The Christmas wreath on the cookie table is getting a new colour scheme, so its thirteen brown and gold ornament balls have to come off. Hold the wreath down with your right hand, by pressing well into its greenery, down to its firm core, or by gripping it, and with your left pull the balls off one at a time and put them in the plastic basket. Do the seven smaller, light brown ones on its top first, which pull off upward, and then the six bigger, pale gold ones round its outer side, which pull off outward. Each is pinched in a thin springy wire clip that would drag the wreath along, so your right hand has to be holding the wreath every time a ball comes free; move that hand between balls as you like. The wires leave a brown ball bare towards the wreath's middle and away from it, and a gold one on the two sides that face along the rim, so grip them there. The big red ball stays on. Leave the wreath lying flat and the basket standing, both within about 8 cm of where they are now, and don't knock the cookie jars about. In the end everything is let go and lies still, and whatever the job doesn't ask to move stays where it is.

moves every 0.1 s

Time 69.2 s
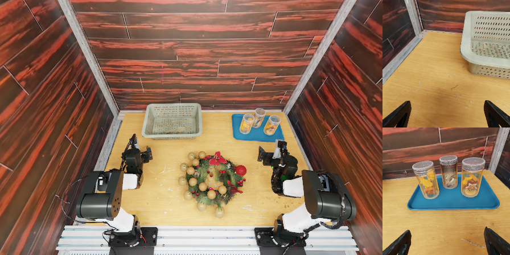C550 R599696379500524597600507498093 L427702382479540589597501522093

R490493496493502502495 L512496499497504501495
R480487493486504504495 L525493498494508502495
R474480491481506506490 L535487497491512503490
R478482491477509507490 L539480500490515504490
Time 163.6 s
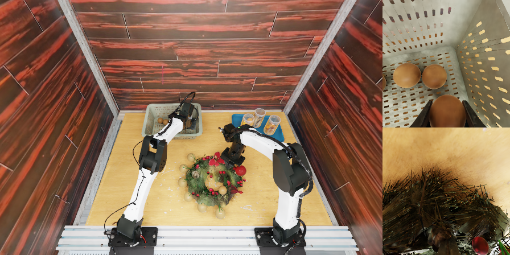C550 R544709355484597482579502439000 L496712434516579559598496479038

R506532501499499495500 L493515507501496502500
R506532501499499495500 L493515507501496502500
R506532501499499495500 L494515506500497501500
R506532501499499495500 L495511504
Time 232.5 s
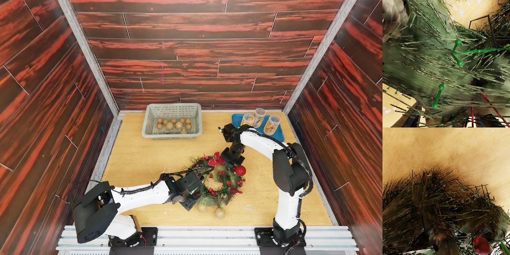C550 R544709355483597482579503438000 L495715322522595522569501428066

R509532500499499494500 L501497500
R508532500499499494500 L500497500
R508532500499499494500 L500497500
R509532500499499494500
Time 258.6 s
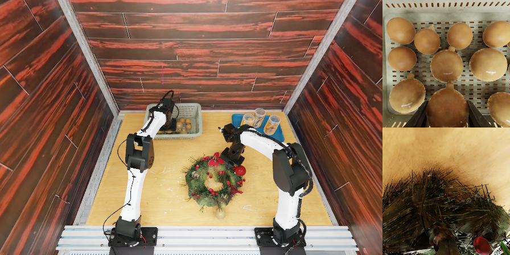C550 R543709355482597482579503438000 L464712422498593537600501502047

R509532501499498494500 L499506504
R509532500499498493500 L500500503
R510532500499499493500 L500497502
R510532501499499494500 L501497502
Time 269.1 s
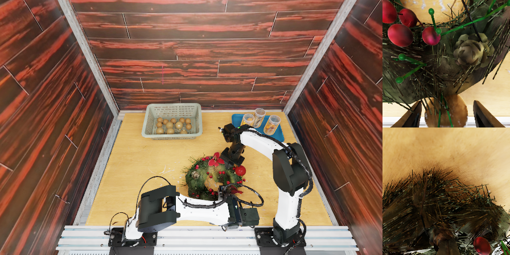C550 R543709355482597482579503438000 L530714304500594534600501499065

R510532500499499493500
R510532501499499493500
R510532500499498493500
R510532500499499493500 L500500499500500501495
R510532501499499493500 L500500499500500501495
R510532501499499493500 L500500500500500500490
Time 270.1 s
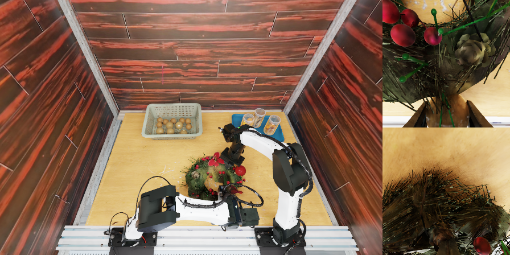C550 R543709355482597482579503438000 L530714304499594534600501499048

R510532501499499493500 L501500500500500500490
R510532500499498493500 L501500500500500500495
R510532500499498493500 L501500500500500500495
R510532501499499493500 L502497491500500500495
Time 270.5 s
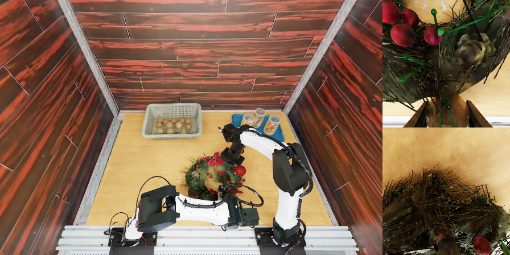C550 R543709355482597482579503438000 L530714304499594534600501499047

R510532501499499493500 L503494483500500500505
R510532500499499493500 L504485474
R510532500499498493500 L504477468
R510532500499499493500 L503459480
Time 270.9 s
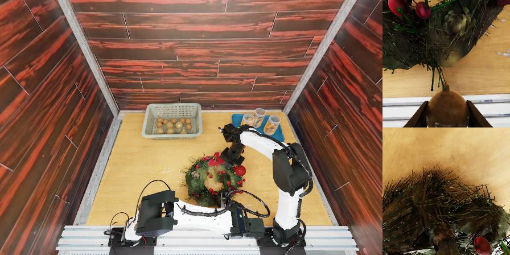C550 R543709355482597482579503438000 L533709296502594534600500496047

R510532500499499493500 L496447493500496501500
R510532500499499493500 L486439511501496502500
R510532500499499493500 L478436524502497503500
R510532500499499493500 L471452536502497504500
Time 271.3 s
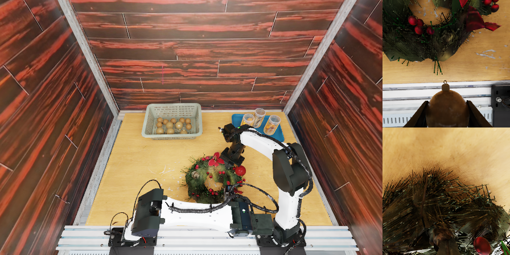C550 R543709355482597482579503438000 L533690297504594534600496499047

R510532500499498493500 L469469542502498505500
R510532500499498493500 L470483543502500506500
R510532500499499493500 L479493530502502505500
R510532500499499493500 L481499530502503505500
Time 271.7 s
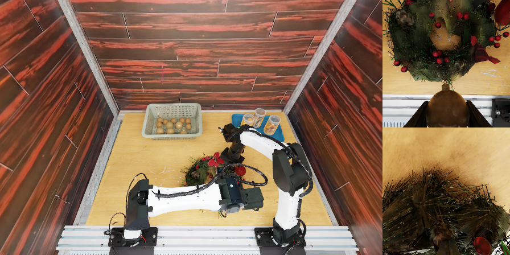C550 R543709355482597482579503438000 L526683310501593536600498502047

R510532500499499493500 L481502532502503504500
R510532500499499493500 L480502539502502502500
R510532500499499493500 L485500533
R510532500499498493500 L488499533502502499500
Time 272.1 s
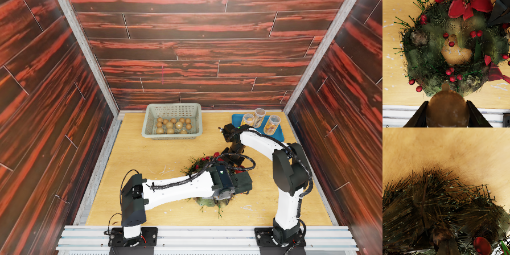C550 R543709355482597482579503438000 L519683320498593536600501502047

R510532500499498493500 L489500535503503499500
R510532500499499493500 L486502540503503500500
R510532500499499493500 L489502533
R510532500499499493500 L490500533502502499500
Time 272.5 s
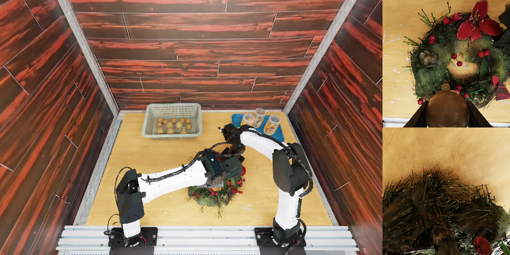C550 R543709355482597482579503438000 L515683331497593538600502503047

R510532500499499493500 L490500535503503499500
R510532500499499493500 L486501540503502499500
R510532500499499493500 L489501533502502499500
R510532500499499493500 L490501532502503498500
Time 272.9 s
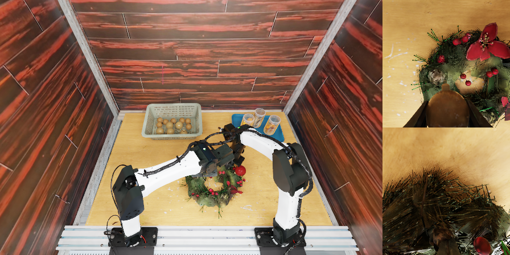C550 R543709355482597482579503438000 L509683342496592539600503503047

R510532500499498493500 L490501534502503498500
R510532500499498493500 L488501539502503498500
R510532500499499493500 L491501532502502498500
R510532501499499493500 L493502531501503498500
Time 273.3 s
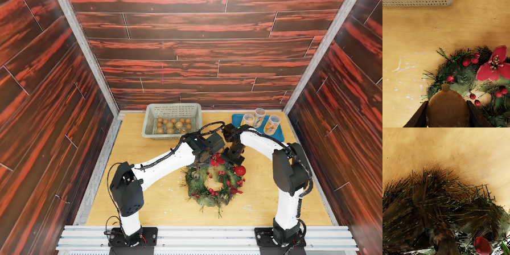C550 R543709355482597482579503438000 L504683353495591541600504504047

R510532500499499493500 L494502534501503497500
R510532500499499493500 L493503541501503497500
R510532500499499493500 L496503536502502497500
R510532500499499493500 L498505536502503498500
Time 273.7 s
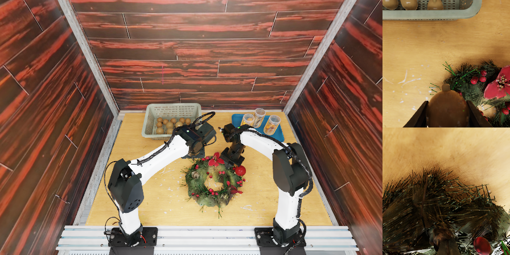C550 R543709355482597482579503438000 L498682363495591542600503505047

R510532500499499493500 L498508538501504498500
R510532500499498493500 L495507545501503498500
R510532500499498493500 L496507538501502498500
R510532500499499493500 L496507537501503498500
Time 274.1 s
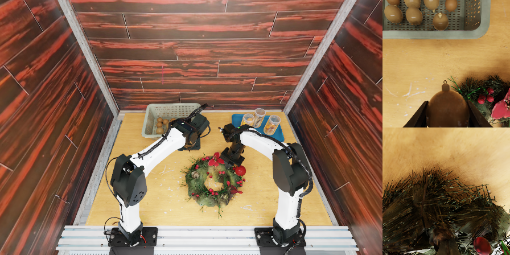C550 R543709355482597482579503438000 L494682373495590543600504505047

R510532500499499493500 L497507539501503498500
R510532500499499493500 L495507546501503497500
R510532500499499493500 L495508539501502497500
R510532500499498493500 L494508538501503498500
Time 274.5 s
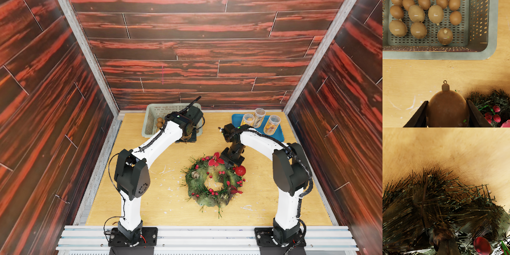C550 R543709355482597482579503438000 L490682384495590544600503505047

R510532500499499493500 L495508539501503498500
R510532500499499493500 L494507546502503497500
R510532500499499493500 L494509537501502498500
R510532500499498493500 L493511537501502498500
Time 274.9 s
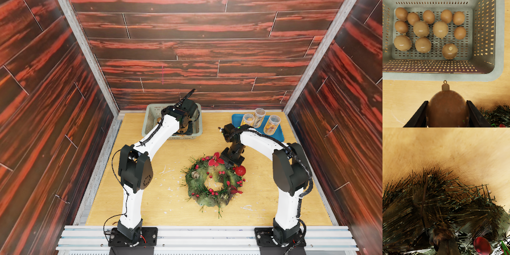C550 R543709355482597482579503438000 L486682395495589545600503505047

R510532500499499493500 L494511539501503498500
R510532500499499493500 L492512546501503498500
R510532500499499493500 L492514536
R510532500499499493500 L492521533500502499500
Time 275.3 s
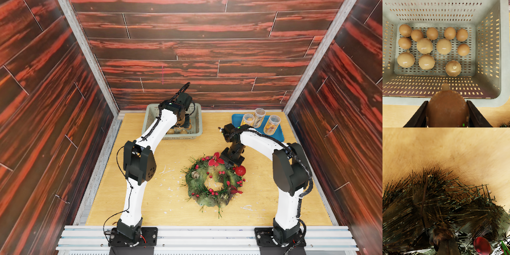C550 R543709355482597482579503438000 L482682407496588547600502505047

R510532500499499493500 L493527533500503498500
R510532500499499493500 L493530541502503497500
R510532500499498493500 L495526536503502497500
R510532500499498493500 L498531533503502497500
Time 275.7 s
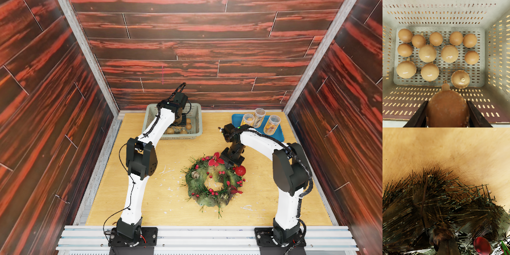C550 R543709355482597482579503438000 L478689414495588546600503505047

R510532500499499493500 L503534530503502497500
R510532500499499493500 L505537531503503497500
R510532500499499493500 L504534527502502497500
R510532500499499493500 L503531524501501497500
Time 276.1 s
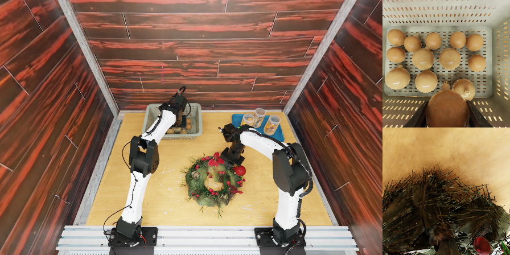C550 R543709355482597482579503438000 L478698419496589545600503503047

R510532500499498493500 L503525522502501497500
R510532500499498493500 L505522520502501497500
R510532500499499493500 L504523517501501497500
R510532500499499493500 L503522515501501497500
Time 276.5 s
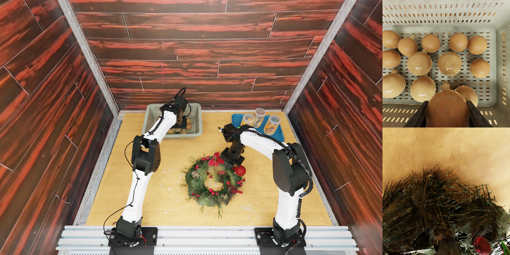C550 R543709355482597482579503438000 L478702422496589545600503503047

R510532500499499493500 L503520514501501497500
R510532500499498493500 L502519514502501497500
R510532500499499493500 L502520514502501497500
R510532500499499493500 L502522514502501497500
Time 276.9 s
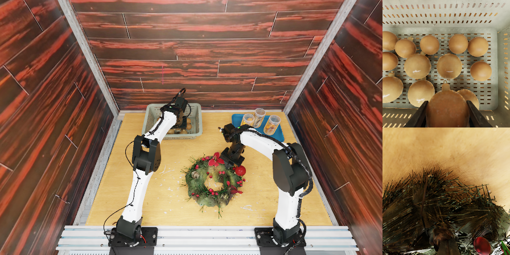C550 R543709355482597482579503438000 L478703423496589546600503503047

R510532500499499493500 L502524513
R510532500499498493500 L502525511
R510532500499499493500 L502523509
R510532500499499493500 L501521508
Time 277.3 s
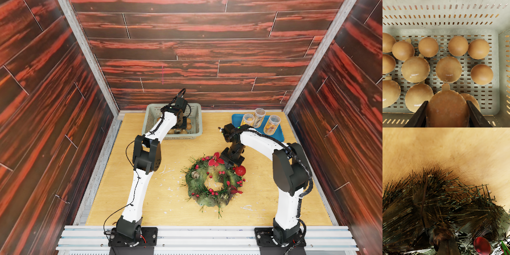C550 R543709355482597482579503438000 L479705424496588547600503503047

R510532500499499493500 L501518507
R510532500499499493500 L501518507
R510532500499499493500 L501518507
R510532500499499493500 L501517505
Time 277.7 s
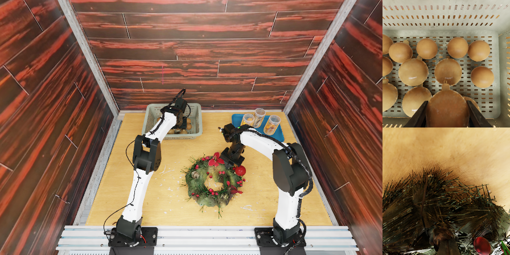C550 R543709355482597482579503438000 L479707425498588547600501503047

R510532500499498493500 L501513503
R510532500499498493500 L501506501
R510532500499499493500 L502499501
R510532500499499493500 L501497501
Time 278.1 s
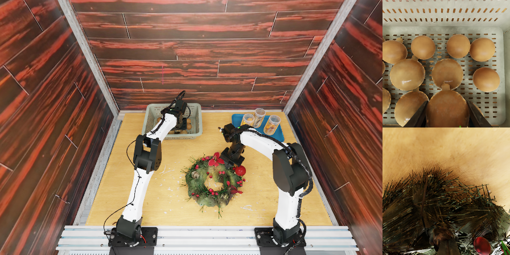C550 R543709355482597482579503438000 L479710426499589547600500502047

R510532500499499493500 L500497500
R510532500499499493500 L500497500
R510532500499498493500 L500498500
R510532500499499493500 L500498500
R510532500499499493500 L500498500
R510532500499499493500 L500498500
R510532500499499493500 L500498500
R510532500499498493500 L500498500
R510532500499498493500 L500498500
R510532500499499493500 L500498500
R510532500499499493500 L500498500
R510532500499499493500
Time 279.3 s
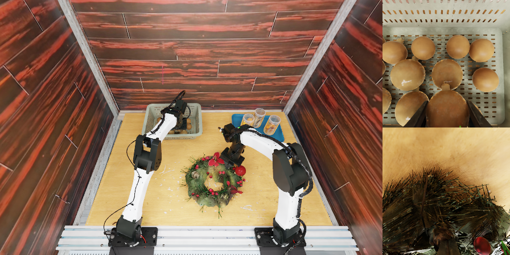C550 R543709355482597482579503438000 L479710426499588547600500502047

R510532500499499493500
R510532500499499493500
R510526500499499493500 L500499500500500500514
R510520500499498493500 L500499500500500500511
R510512500499498493500 L500492497500500500506
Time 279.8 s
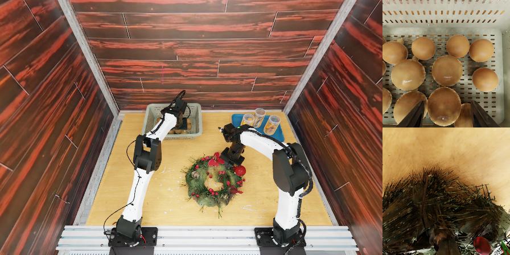C550 R543709355482597482579503438000 L479710426499588547600500502059

R509505501500499494500 L500485495
R509495502500499494500 L500473491
R509486502500499494500 L501461489503500500500
R509475503501499495500 L501447485504500499500
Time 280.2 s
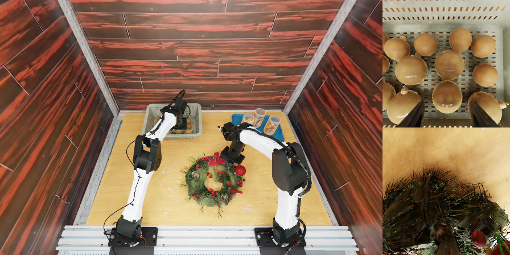C550 R544707356485597482579501439000 L478707424498589545600501502058

R508467503501499496500 L499433481505500499500
R508463503501499497500 L497428472505500499500
R509461503501499498500 L496429465503500499500
R510461504502499498500 L492439455501499500500
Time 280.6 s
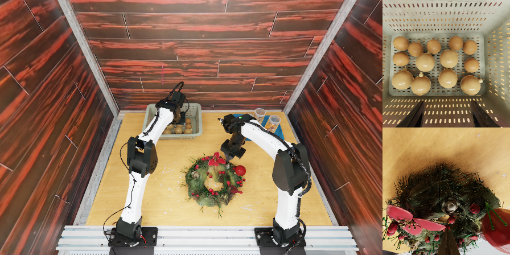C550 R543695358484597484579503439000 L478688418500587549600500501058

R511463504 L488450448498499501500
R512476502 L490471458497499502500
R511489499499499497500 L494484475
R511502496498498496500 L497495488
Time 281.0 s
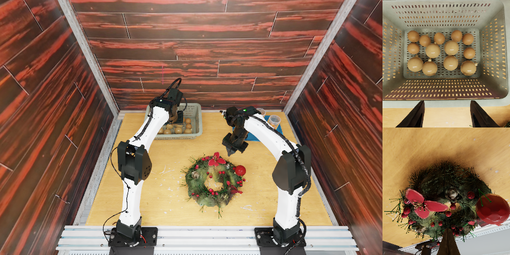C550 R543686360484598486579504439000 L475678408499588548600500501058

R509504498498498497500 L498500492
R508504500499499497500 L498499493
R508504501 L499496494
R506502501 L499495495
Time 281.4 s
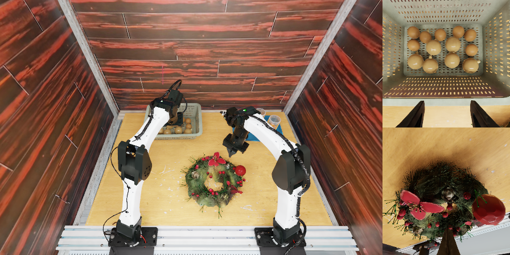C550 R545687359486598484579502439000 L475680407498589546600502502058

R504501501 L500493496
R502501500 L500492498
L499494499
L500497501
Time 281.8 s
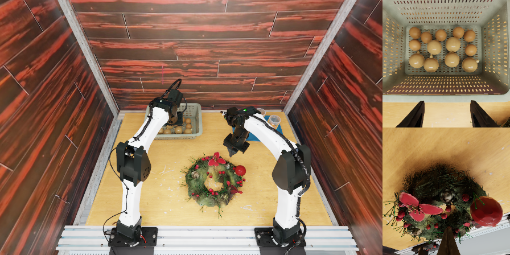C550 R545687360487598485580501440000 L475678406498588547600501502058

hold
L500502501
L500502501
L500502501
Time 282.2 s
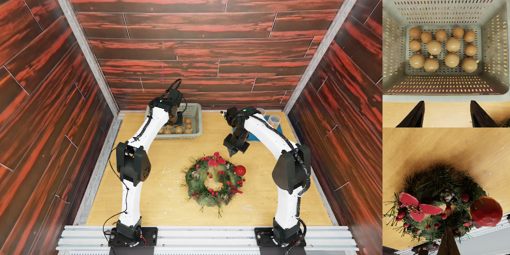C550 R546687360487598485580501440000 L475678406498588547600501502058

L500502501
L500502501
L500502501
hold
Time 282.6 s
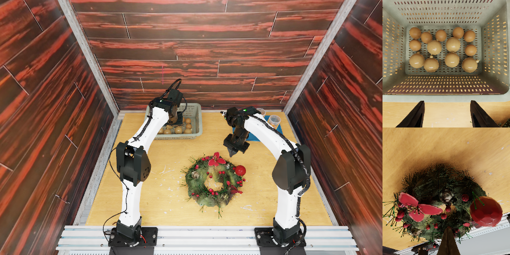C550 R546687359487598484580501440000 L475678406498588547600501502058

hold
hold
hold
hold
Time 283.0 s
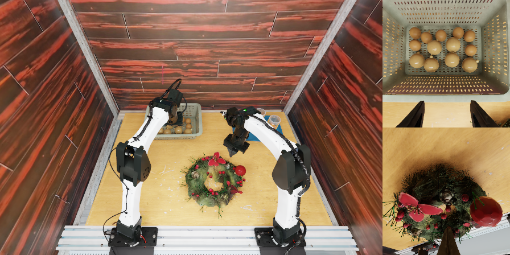C550 R546687359487598484580501440000 L475678406498588547600501502058

hold
hold
hold
hold
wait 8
done
